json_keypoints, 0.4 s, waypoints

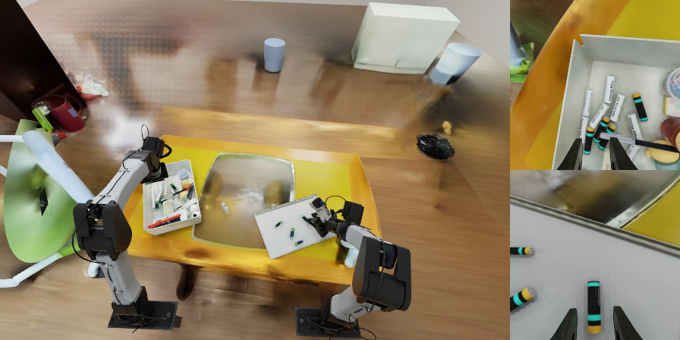R 358 -293 48, 55 54 -64, 70 -71 1, 32. L 463 378 145, 33 38 -87, 49 -85 -18, 25. Camera -54 -48 887, 62 0 -79, 3 -100 2
{"right": {"points": [292.1, -357.2, 125.0, 339.9, -274.0, 48.4, 376.4, -311.0, 48.6]}, "left": {"points": [423.6, 332.7, 249.1, 473.8, 359.0, 141.0, 451.8, 396.8, 149.2]}}

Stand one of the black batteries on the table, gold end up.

{"right": {"points": [290.6, -357.5, 93.5, 337.8, -274.3, 16.7, 373.8, -310.6, 16.4]}, "left": {"points": [423.5, 332.7, 249.1, 473.6, 359.3, 141.1, 451.9, 396.6, 149.1]}}
